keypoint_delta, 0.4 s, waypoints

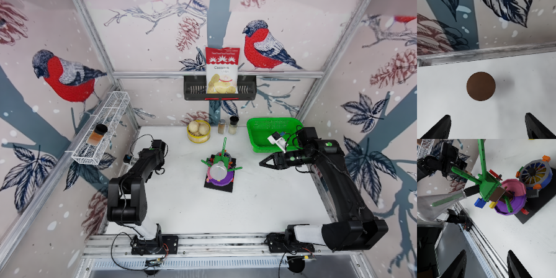R 235 598 374, -82 56 15, 55 68 48, 46. L -351 777 434, -69 71 11, 12 -4 99, 80. Camera 901, 0 76 65, 100 -1 0

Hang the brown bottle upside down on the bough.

R500500500502503502497497497 L499507496495501490497493499
